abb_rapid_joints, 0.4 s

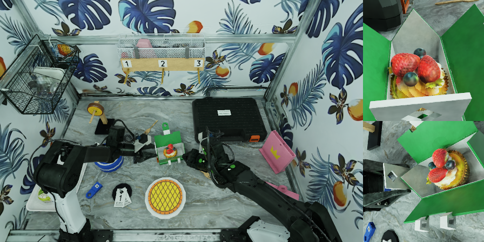R joints 35 67 40 -9 -10 51, 276 -79 164, 54 61 -58, 5 -71 -70, 12. L joints -8 110 50 16 57 43, 356 69 75, 16 -91 -39, -99 -16 -3, 42. Camera -127 -58 898, 63 0 -78, -1 -100 0
T_ROB_R: MoveAbsJ [34.7,67.1,40.1,-9.0,-10.3,50.6], vmax, fine, tool0;
T_ROB_R: g_MoveTo 12.1;
T_ROB_L: MoveAbsJ [-7.9,109.6,50.1,15.5,57.4,42.8], vmax, fine, tool0;
T_ROB_L: g_MoveTo 41.9;

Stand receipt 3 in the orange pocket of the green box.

T_ROB_R: g_MoveTo 12.0;
T_ROB_L: MoveAbsJ [-8.0,110.3,49.9,15.0,56.9,42.8], vmax, fine, tool0;
T_ROB_L: g_MoveTo 36.5;
